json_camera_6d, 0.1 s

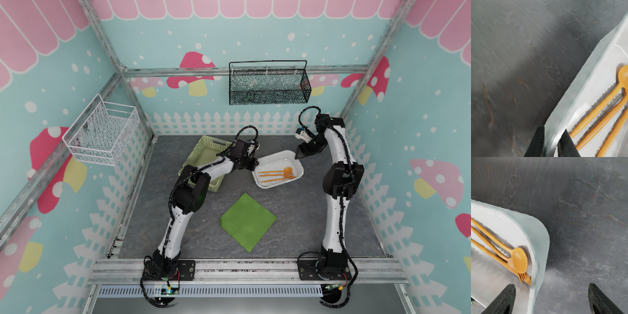R 336 -6 982, -32 51 80, 85 -21 47, 70. L 107 32 1019, 61 9 78, 73 32 -61, 13. Camera 884, 0 -62 -79
{"right": {"position": [0.336, -0.006, 0.982], "rotation": [-0.407, -0.837, 0.365, 0.855, -0.209, 0.475], "gripper": 0.070}, "left": {"position": [0.107, 0.032, 1.019], "rotation": [0.306, -0.944, -0.125, 0.729, 0.317, -0.607], "gripper": 0.013}}

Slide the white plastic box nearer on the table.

{"right": {"position": [0.337, -0.006, 0.982], "rotation": [-0.406, -0.838, 0.366, 0.857, -0.210, 0.471], "gripper": 0.070}, "left": {"position": [0.097, 0.051, 1.024], "rotation": [0.376, -0.922, -0.093, 0.733, 0.357, -0.579], "gripper": 0.000}}
